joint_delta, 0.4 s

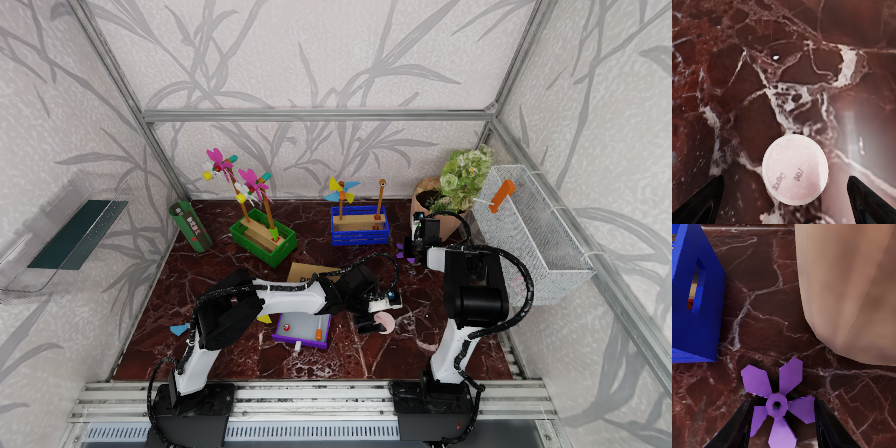R joints -4 106 54 6 -2 -3, 461 -331 63, 70 -1 -71, -1 -100 1, 44. L joints -62 123 81 -8 15 24, 212 -193 56, 5 -68 -73, -100 0 -7, 87. Camera -134 -61 878, 65 0 -76, -1 -100 0

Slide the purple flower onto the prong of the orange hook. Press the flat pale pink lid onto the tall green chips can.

R500500500500500500501 L497527519505519486501
